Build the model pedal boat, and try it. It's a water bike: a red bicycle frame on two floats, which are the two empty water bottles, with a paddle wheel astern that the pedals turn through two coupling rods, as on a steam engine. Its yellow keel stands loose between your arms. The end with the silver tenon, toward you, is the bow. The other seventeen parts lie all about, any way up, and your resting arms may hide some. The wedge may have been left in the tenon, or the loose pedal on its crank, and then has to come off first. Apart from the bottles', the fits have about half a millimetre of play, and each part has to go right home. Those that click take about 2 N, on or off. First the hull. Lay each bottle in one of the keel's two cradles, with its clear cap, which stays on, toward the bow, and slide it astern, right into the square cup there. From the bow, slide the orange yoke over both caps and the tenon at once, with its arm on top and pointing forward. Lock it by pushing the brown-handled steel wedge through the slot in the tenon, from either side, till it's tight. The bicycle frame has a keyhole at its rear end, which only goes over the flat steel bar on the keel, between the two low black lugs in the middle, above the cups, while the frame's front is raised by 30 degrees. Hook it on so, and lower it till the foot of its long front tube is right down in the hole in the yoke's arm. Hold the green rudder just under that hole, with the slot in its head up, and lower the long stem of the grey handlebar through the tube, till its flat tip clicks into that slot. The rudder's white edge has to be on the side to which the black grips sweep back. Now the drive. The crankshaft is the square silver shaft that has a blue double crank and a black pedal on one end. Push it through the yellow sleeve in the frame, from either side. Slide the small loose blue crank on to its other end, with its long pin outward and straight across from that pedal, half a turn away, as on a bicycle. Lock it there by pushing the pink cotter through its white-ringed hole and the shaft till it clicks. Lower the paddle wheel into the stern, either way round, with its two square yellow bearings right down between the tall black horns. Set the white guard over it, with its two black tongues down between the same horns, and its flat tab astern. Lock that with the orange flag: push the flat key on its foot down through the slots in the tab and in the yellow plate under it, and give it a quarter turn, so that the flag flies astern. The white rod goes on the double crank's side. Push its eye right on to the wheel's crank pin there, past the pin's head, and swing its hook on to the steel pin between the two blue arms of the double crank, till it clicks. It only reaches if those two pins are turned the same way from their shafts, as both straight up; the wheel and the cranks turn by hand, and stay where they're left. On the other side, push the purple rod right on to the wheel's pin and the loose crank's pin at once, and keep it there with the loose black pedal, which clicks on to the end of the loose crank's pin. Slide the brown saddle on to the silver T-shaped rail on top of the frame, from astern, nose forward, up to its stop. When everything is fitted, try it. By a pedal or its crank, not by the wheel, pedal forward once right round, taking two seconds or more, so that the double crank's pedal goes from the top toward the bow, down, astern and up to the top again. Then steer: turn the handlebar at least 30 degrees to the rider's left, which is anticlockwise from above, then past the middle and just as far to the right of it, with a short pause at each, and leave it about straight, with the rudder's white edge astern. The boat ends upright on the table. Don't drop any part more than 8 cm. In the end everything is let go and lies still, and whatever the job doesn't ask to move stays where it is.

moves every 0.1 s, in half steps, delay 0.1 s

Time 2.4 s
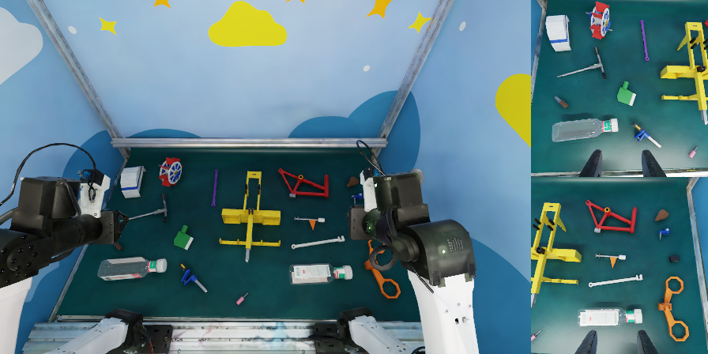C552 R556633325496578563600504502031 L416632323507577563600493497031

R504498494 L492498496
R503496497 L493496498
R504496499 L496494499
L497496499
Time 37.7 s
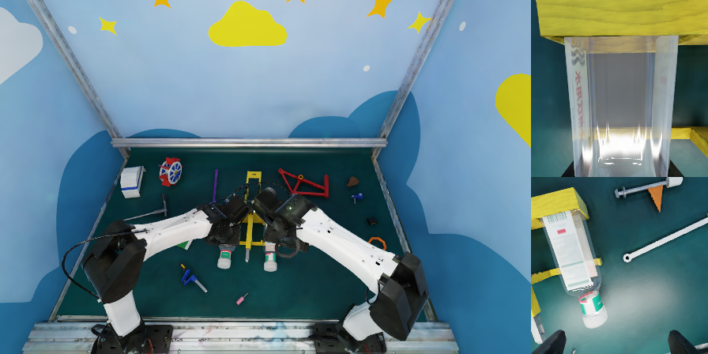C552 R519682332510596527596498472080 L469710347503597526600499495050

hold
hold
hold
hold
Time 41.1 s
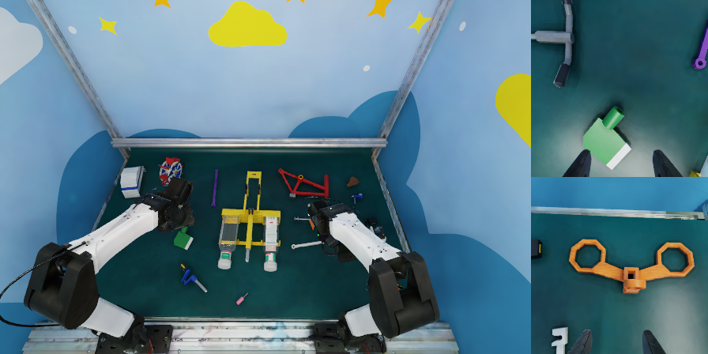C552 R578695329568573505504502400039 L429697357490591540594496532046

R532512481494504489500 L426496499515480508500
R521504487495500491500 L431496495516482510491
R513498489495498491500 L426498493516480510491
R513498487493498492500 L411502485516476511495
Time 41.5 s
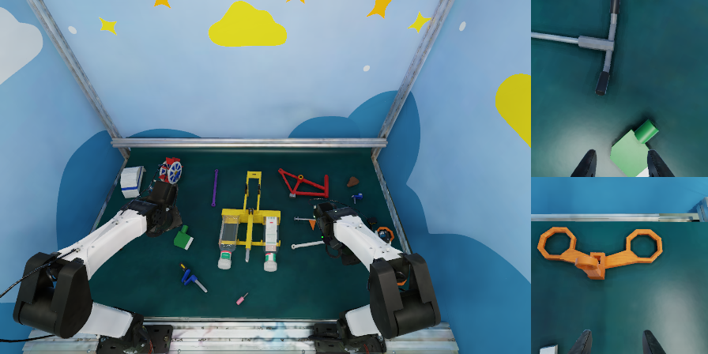C552 R581697327569572502501502400039 L417698356484589542590496542038

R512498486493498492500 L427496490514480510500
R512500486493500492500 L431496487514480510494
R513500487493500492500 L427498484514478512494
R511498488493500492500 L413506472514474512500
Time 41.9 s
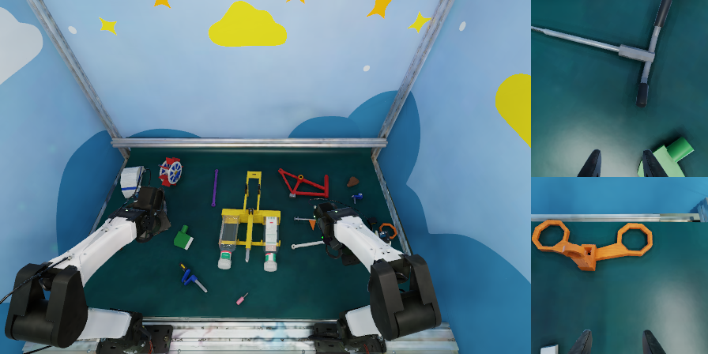C552 R581697327569572503501503400039 L407700354477587543585496552031

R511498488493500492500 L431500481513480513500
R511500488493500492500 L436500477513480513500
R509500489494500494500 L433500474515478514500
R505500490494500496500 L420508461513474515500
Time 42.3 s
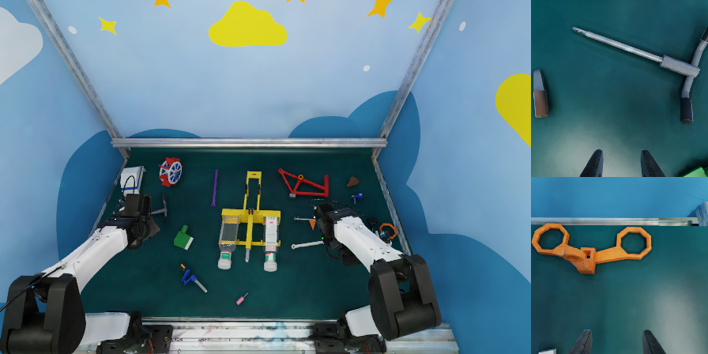C552 R582697327571571502501502400039 L396702350470585543579497561030

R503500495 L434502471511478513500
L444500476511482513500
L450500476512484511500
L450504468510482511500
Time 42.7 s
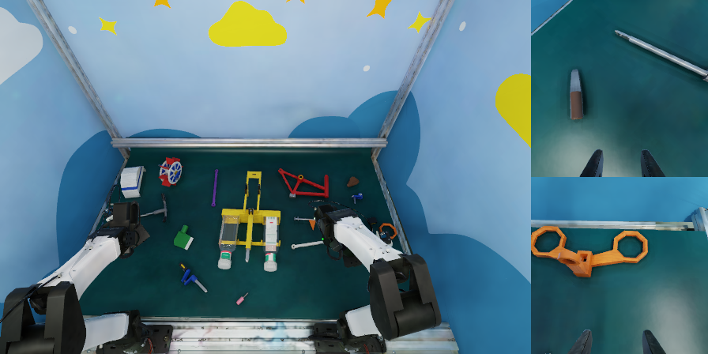C552 R582697326572569501502500400039 L387704344463583541572497570030

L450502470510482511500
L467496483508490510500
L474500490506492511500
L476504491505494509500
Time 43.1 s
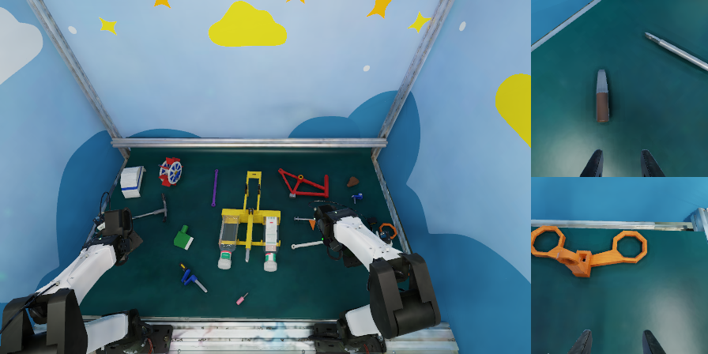C552 R583697326572569501502499400039 L382706340459582540567497574030

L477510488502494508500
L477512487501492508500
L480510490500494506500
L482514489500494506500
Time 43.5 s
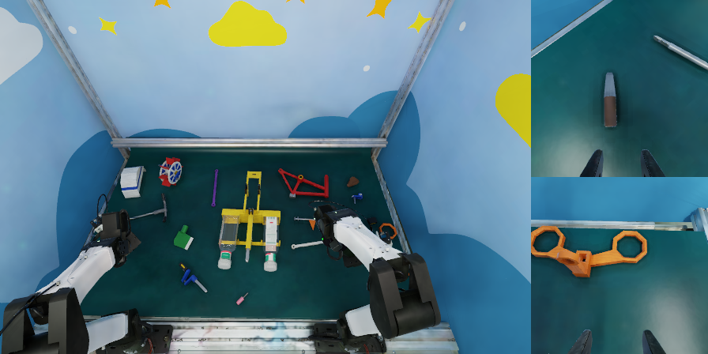C552 R583697326572569501501500400039 L380707339457581540565497576030

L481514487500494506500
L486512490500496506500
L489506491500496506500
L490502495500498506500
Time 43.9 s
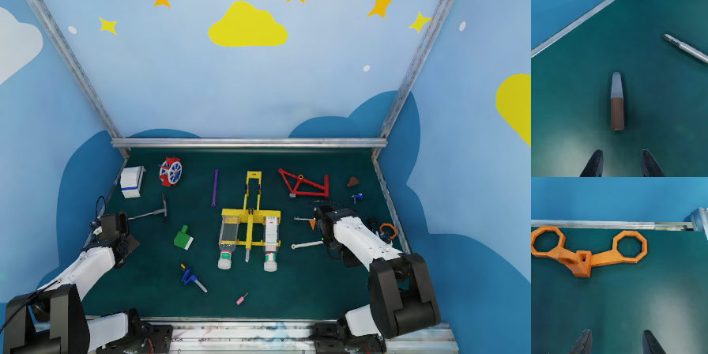C552 R583697326572569501501500400039 L378709339457581539564498577030

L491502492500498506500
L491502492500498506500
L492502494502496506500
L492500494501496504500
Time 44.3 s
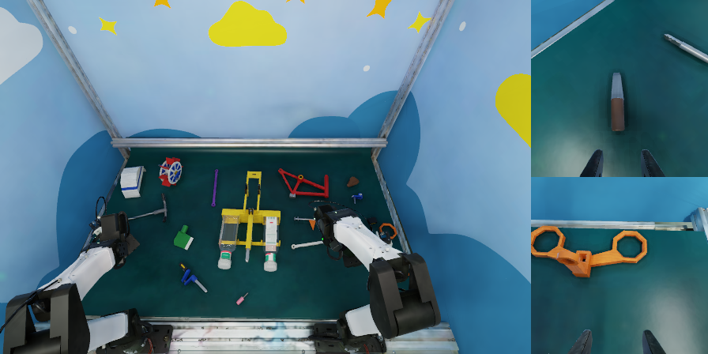C552 R583697326572569501501500400039 L378709338456581539564498577030

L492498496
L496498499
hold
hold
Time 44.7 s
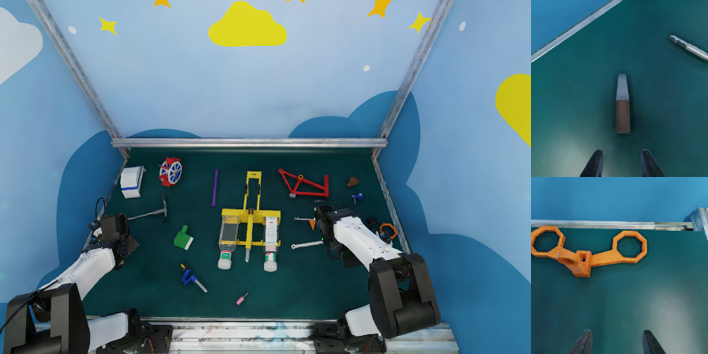C552 R583697326572569501501500400039 L377710338454580538563499578030

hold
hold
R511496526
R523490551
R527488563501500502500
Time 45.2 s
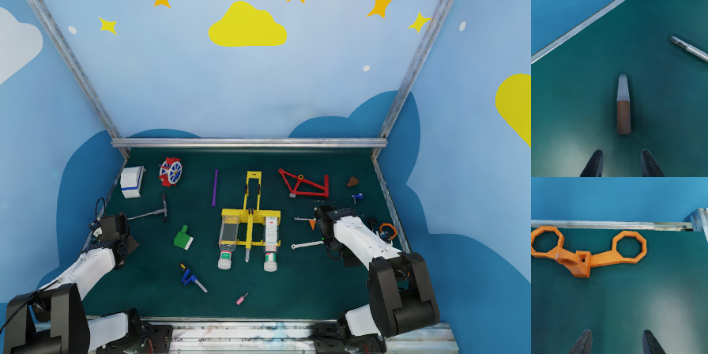C552 R583697326572569499500499400039 L377710338454580538563499578030

R530486566505500503500
R529486558
R529488551506500500500
R526488548
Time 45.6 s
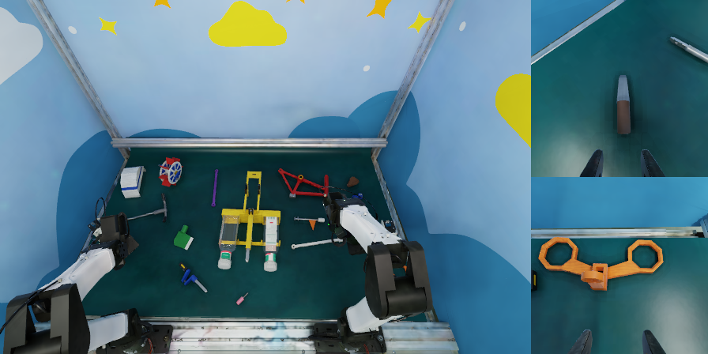C552 R588696334571570497497499400039 L377709338454580538563499578030

R519490538506500500500
R518494528
R518498522
R518502517504500499500
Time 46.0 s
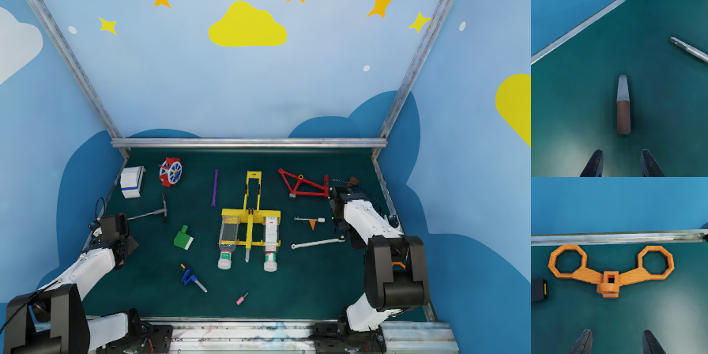C552 R591696338571571497496500400039 L377709338454580538563499578030

R520504517
R520506515
R520504515504500499500
R514504512
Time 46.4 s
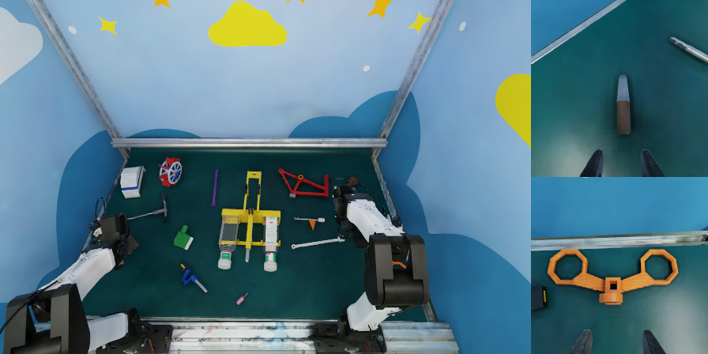C552 R594697339571571496495500400039 L377709338454580538563499578030

R509502510
R505500509
R504500507
R504500507
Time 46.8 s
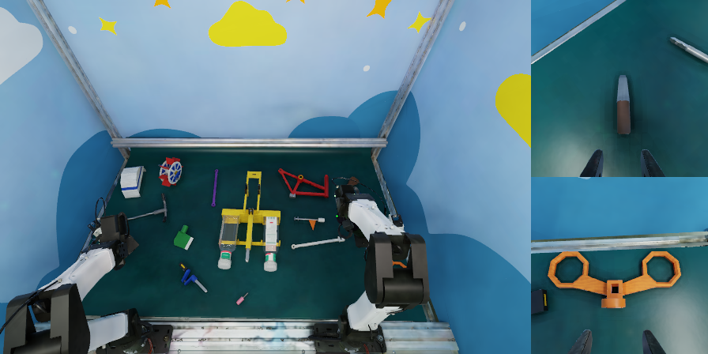C552 R595697339571571496494500400039 L377709338454580538563499578030

R504500507
R504500505
R503500503
hold
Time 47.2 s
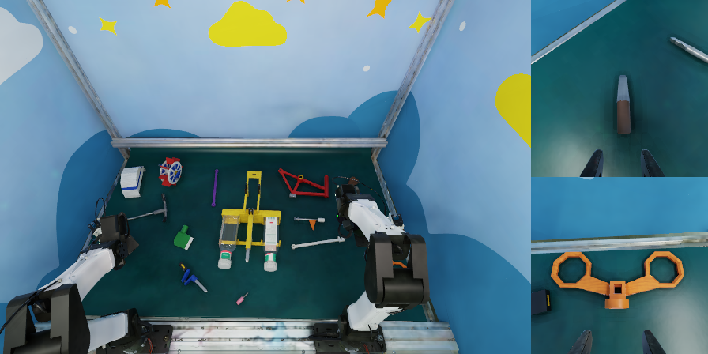C552 R595697340571571497495501400039 L377709338454580538563499578030

hold
hold
hold
R513508502
R521516506501498497500
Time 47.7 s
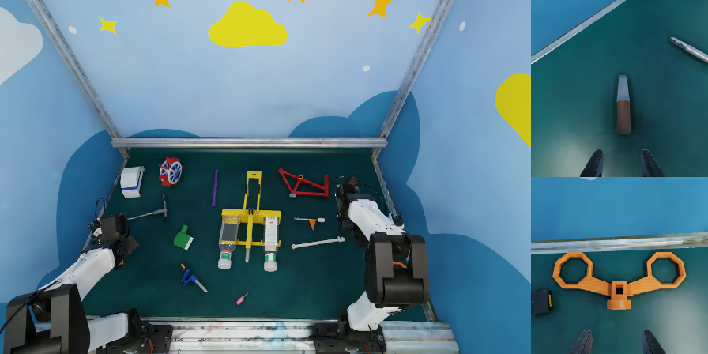C552 R595697341571571498495502400039 L377709338454580538563499578030

R521520508
R516520505
R513516506
R514514504
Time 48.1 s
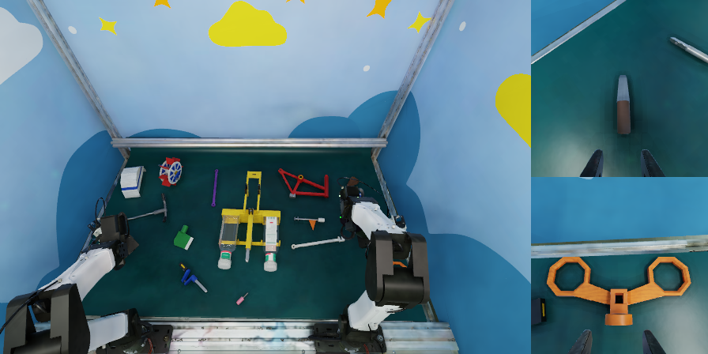C552 R598700340571570497495501400039 L377709338454580538563499578030

R511512503500500500500
R511510503
R511512501
R510512497
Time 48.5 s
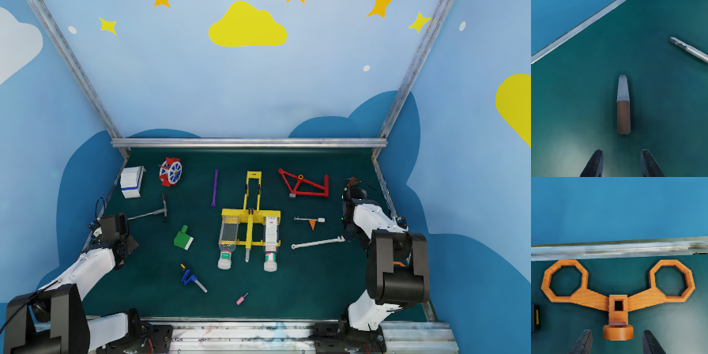C552 R601702340571570497495501400039 L377709338454580538563499578030

R506508498
R501504502
R500500506
R499500504
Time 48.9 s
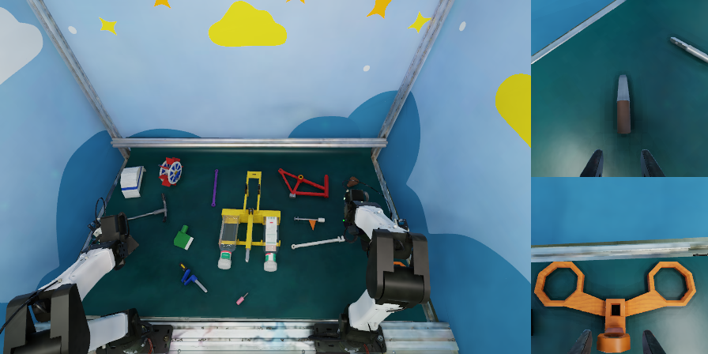C552 R602703339571570497495500400039 L377709338454580538563499578030

hold
hold
hold
hold
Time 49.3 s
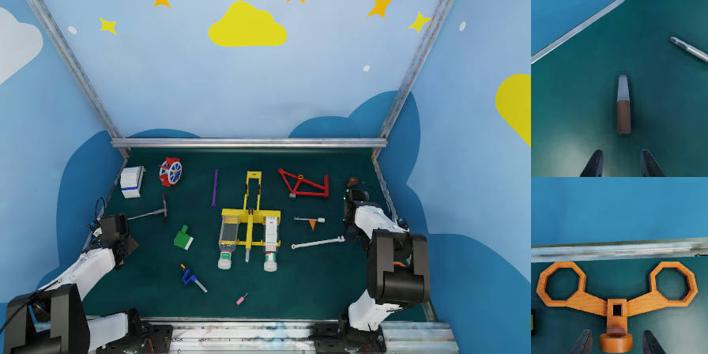C552 R602703340571570497495501400039 L377710338454580538563499578030

R498500501500502500473
R500500500500502500473
R500500500500500500486
R498500501498500501490
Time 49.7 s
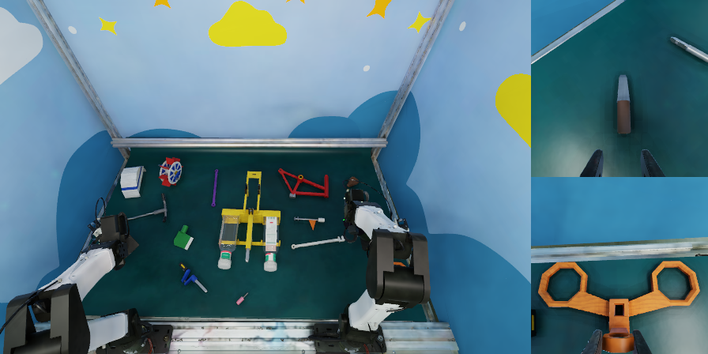C552 R602703340572570497495501400023 L377710338454580538563499578030

R498500501498500501490
R500500500498500501490
hold
hold
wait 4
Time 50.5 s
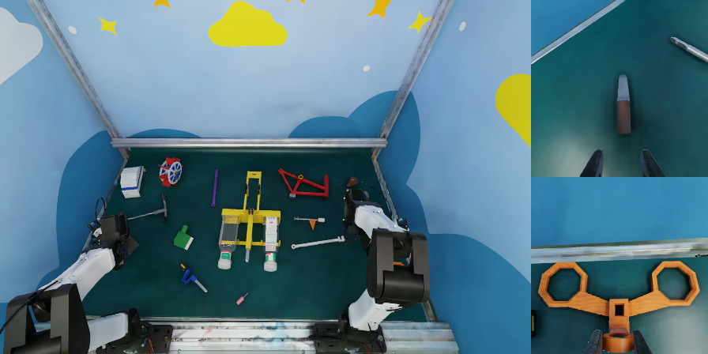C552 R602703340572570497495501400023 L377710338454580538563499578030

hold
L494506513
L488512523502502499500
L485516532504502499500
L483514533506502500500
L485508530507502502500
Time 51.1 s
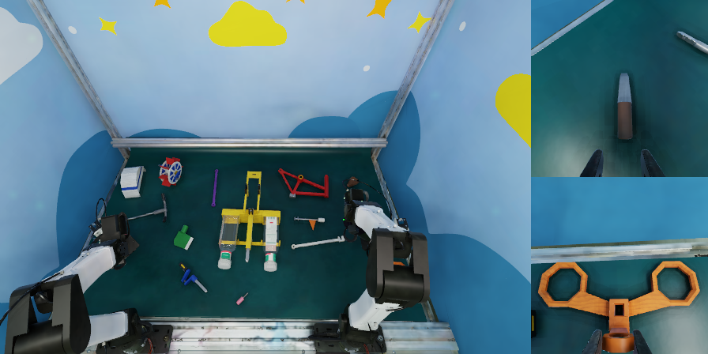C552 R602703340572570497495501400023 L376713338455582536562499578030

L485506526505504503500
L486506521505504503500
L487508517503502503500
L488510514
